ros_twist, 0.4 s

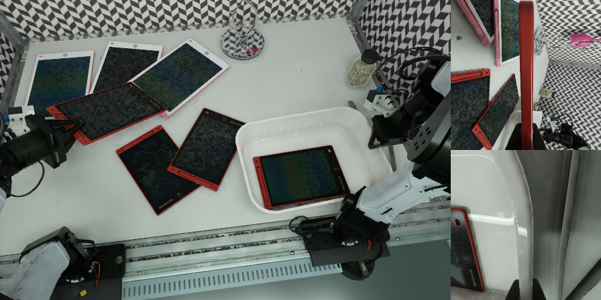R 191 -427 61, -1 17 -98, 7 -98 -18, 8. L 263 261 178, 68 -62 -40, 29 -28 92, 5. Camera -109 -5 704, 46 -6 -89, -13 -99 0

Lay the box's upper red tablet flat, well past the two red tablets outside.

right_twist: {linear: {x: 0.002, y: 0.002, z: 0.001}, angular: {x: 0.00, y: 0.00, z: 0.00}}
right_gripper: {position: 0.000}
left_twist: {linear: {x: -0.035, y: 0.124, z: -0.019}, angular: {x: 0.00, y: -0.01, z: 0.42}}
left_gripper: {position: 0.000}
